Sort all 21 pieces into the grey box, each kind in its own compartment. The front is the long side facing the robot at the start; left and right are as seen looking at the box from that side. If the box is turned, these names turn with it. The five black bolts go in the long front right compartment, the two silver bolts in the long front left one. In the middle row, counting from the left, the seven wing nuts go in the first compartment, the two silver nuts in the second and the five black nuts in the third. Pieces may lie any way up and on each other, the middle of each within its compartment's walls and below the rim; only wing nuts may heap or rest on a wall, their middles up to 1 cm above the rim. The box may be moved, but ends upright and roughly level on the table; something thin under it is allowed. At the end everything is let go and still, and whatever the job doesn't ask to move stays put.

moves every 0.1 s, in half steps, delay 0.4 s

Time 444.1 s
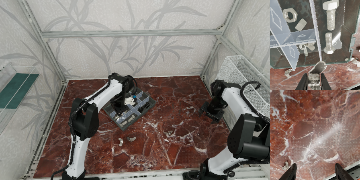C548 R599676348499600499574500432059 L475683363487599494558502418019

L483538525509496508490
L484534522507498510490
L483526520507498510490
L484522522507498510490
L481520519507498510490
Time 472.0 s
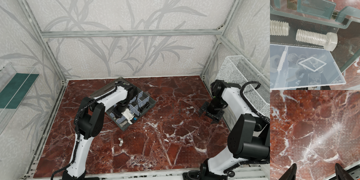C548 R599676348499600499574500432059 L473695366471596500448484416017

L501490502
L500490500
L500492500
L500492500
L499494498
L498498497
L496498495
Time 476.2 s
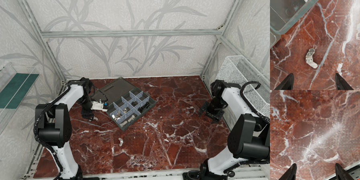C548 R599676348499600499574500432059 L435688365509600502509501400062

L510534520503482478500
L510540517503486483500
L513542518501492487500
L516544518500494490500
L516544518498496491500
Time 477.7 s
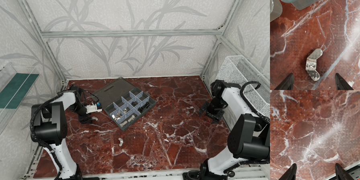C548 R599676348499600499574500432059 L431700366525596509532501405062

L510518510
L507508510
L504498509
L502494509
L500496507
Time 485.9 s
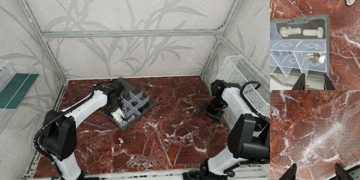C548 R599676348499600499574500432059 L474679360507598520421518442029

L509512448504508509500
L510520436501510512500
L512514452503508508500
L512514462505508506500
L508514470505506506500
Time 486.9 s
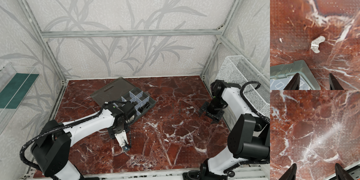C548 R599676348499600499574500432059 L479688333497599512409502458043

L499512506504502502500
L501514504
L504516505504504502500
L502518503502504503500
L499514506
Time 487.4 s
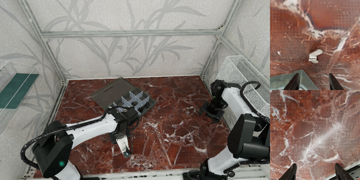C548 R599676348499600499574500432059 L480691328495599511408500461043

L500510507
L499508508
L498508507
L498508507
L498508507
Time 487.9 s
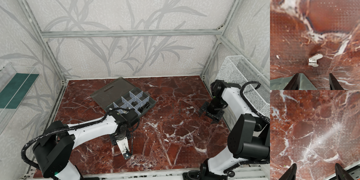C548 R599676348499600499574500432059 L481693328496599512407500462043

L496506505
L498504504
hold
hold
hold
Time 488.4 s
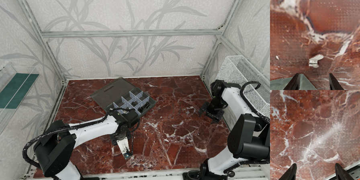C548 R599676348499600499574500432059 L481694328495599512407500462043

hold
hold
L497514502
L496526505
L496532505
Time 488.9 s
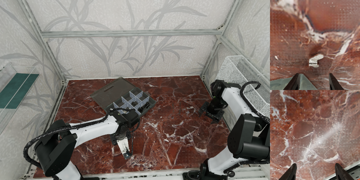C548 R599676348499600499574500432059 L481694329494599512407499463043

L499522506
L502516509
L503514510
L500516510
L499518508
L499518508
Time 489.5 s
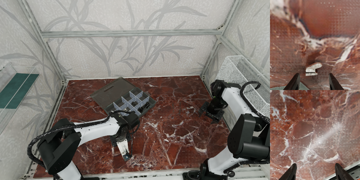C548 R599676348499600499574500432059 L480699328493599511407498464043

L500518507
L500512507
L500504507
L499500506
L499498506
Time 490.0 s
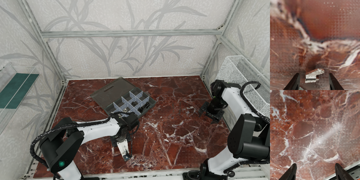C548 R599676348499600499574500432059 L480702329494599512407499464043

hold
hold
hold
hold
hold
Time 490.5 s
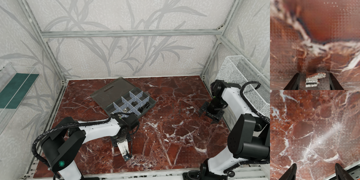C548 R599676348499600499574500432059 L480703329494599512407499464043

hold
L500498500502500499460
L502496499502500499460
L502496499502500499478
L502496499500500500483
L502472496500500500483
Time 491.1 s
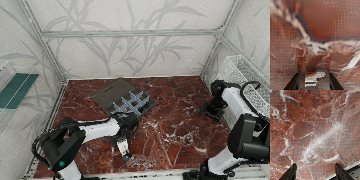C548 R599676348499600499574500432059 L480703330494599512407499464033

L504448492500500500483
L505424489502496499490
L510406490505490496490
L506420495504474495490
L502442493500460497490
L494462499499450498490
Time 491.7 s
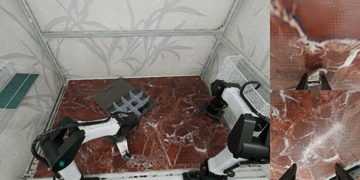C548 R599676348499600499574500432059 L479701329493599511407497464018

L494468505500444497490
L495470511502440496490
L495474516503438498490
L494478522502438499490
L493478525502438499490
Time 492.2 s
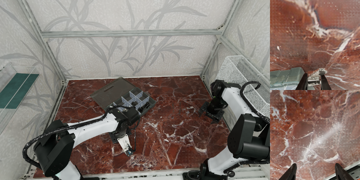C548 R599676348499600499574500432059 L480690330494599512414501449018

L493478525503438498490
L492478526506438498490
L492478526506438498490
L493480528506438498490
L492480530506438498490
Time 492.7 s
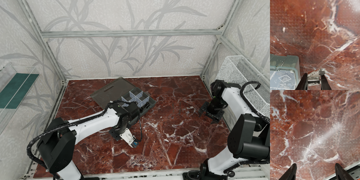C548 R599676348499600499574500432059 L479687333491599511437503423018

L492480530506438498490
L492480530507438500490
L491480532507438500490
L491482532507438500490
L491482532507438500490
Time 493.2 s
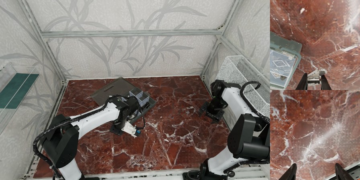C548 R599676348499600499574500432059 L478685339489599510468506405018

L491482532507438500490
L492482533508438501490
L489484533510438500490
L489484533510438500490
L488484531510438500490
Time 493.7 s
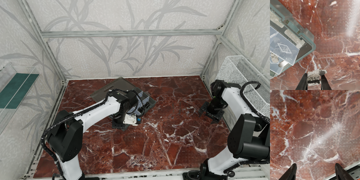C548 R599676348499600499574500432059 L477683345486599508503509400018

L490484534511438502490
L490484534511438502490
L489486533510438503490
L488486531510438503490
L488486531511438505490
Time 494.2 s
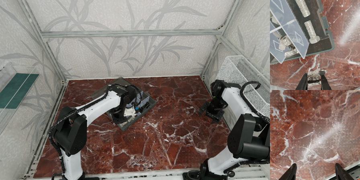C548 R599676348499600499574500432059 L475681351484598507538513408018

L488488531512438503490
L488488531512438503490
L485488531512438503490
L486488532514438505490
L487490529512438506490
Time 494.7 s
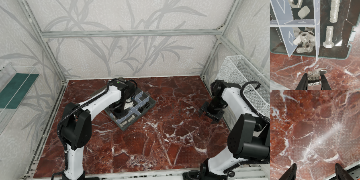C548 R599676348499600499574500432059 L474680358482598506567517428018

L486492528512438506490
L486492525512438506490
L485494526514438505490
L486494525515438507490
L488496524515438507490
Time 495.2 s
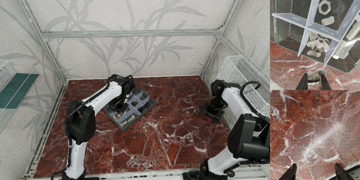C548 R599676348499600499574500432059 L473680364479598505588521457018

L488498521513438508490
L487500519513438508490
L488502514513438508490
L487504509516438508490
L493516500513448508490
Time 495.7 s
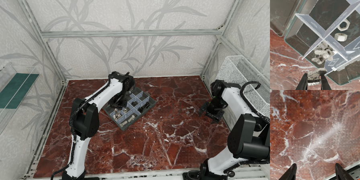C548 R599676348499600499574500432059 L472680369477597504597523491018

L498528494513456508490
L503540490508470507490
L506544488505482506490
L508534494506490505490
L511528495506494505490
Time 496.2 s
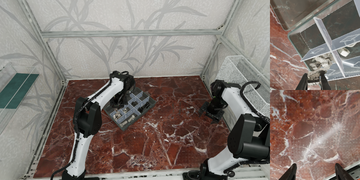C548 R599676348499600499574500432059 L472682371475597502594524525018

L511522495505496504490
L508518497505498504490
L505516496505498504490
L505516494504498505490
L505514494504498505490
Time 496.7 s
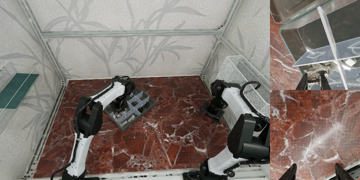C548 R599676348499600499574500432059 L472690369473596500590525534018

L506512495
L508510497
L510510500
L510510500
L510510500
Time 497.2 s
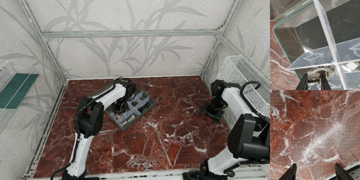C548 R599676348499600499574500432059 L472693368471596501590527535018

L510508500
L510508500
L510510500
L510508500
L510508500503500498514
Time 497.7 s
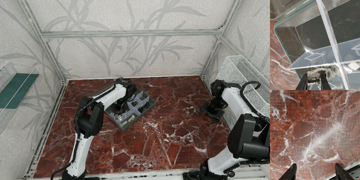C548 R599676348499600499574500432059 L472693368470596501590527535018

L510506500503500498507
L510506500503500498506
L516508501
L510486507
L505468514
L498436524502498493500
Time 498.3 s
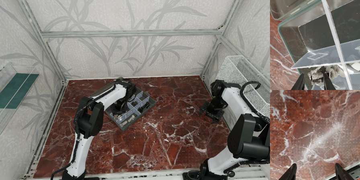C548 R599676348499600499574500432059 L471693368469595501589529535026

L489408528
L483416515496510495500
L478438497489520495500
L492462479488534494500
L511460477492544486500
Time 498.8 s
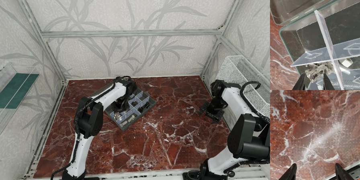C548 R599676348499600499574500432059 L473687372472596506590524536025

L527454480500550483526
L537446483506552478526
L545446487511554477537
L549452486512554476523
L555454484513556478532
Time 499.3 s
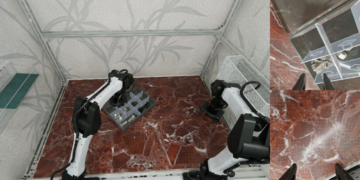C548 R599676348499600499574500432059 L472680373477597506595521523031

L557456486515556477520
L556454489518554477511
L553454491519552479500
L542458494517540483500
L542456496520542483500
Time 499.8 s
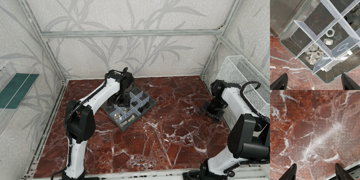C548 R599676348499600499574500432059 L478675370491599513599510495087

L544454495523544483500
L541448495524548482500
L538438497529550481500
L530444503523538483500
L522456503518526487500
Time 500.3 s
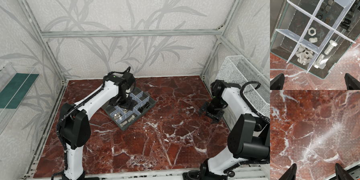C548 R599676348499600499574500432059 L484672367504598520595502469092

L519466506513516491500
L515474504510510493500
L512472503508506491500
L511472502507506492500
L511474502507504492500
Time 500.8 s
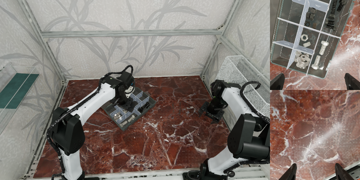C548 R599676348499600499574500432059 L487668367514595526587501451092

L507478500506502495500
L507484502505502496500
L504492502
hold
hold
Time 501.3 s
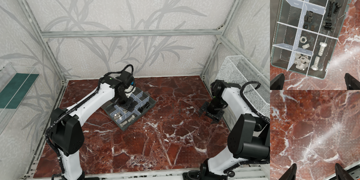C548 R599676348499600499574500432059 L488666367517595528585500448092

hold
hold
hold
hold
hold
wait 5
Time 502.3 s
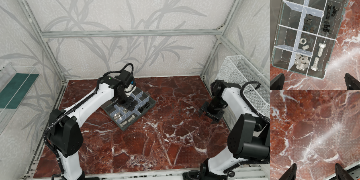C548 R599676348499600499574500432059 L489664367518594529585500447092

hold
hold
hold
hold
hold
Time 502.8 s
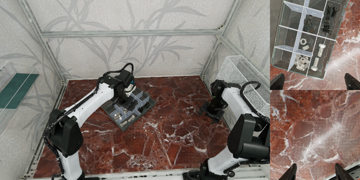C548 R599676348499600499574500432059 L489664367519594530585500447092

done
